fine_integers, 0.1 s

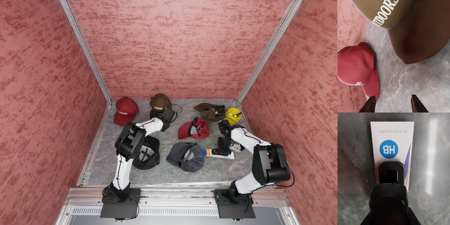R 250 -286 55, -2 -4 -100, -99 10 2, 30. L 470 155 92, 66 43 -61, -36 -54 -76, 40. Camera -117 60 890, 63 -1 -77, 1 -100 1
25040,-28615,5543,20775,-22963,306,3034,47011,15528,9219,-21659,8321,-6651,4030

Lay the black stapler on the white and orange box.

24964,-28499,6539,20860,-23165,387,0,47019,15524,9229,-21659,8319,-6655,4026
